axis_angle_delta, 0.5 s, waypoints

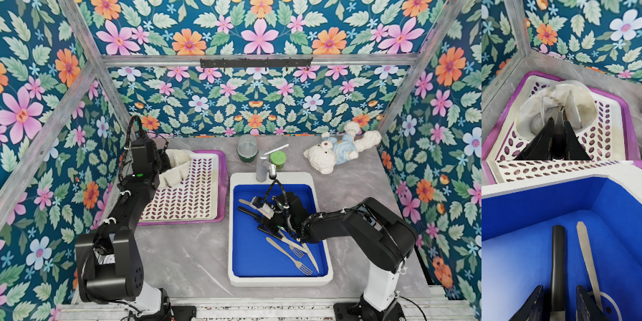R 324 2 24, 44 66 -61, 87 -48 12, 33. L 467 362 207, 84 16 -52, 27 -95 14, 10. Camera -109 70 892, 63 0 -78, -1 -100 -1

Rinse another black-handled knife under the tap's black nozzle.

right position: -0.2 -0.2 -0.4; rotation: -0.50 0.86 0.02 1.2; gripper: 3.4
left position: -0.1 -0.1 -0.4; rotation: -0.58 0.47 -0.66 0.6; gripper: 0.0
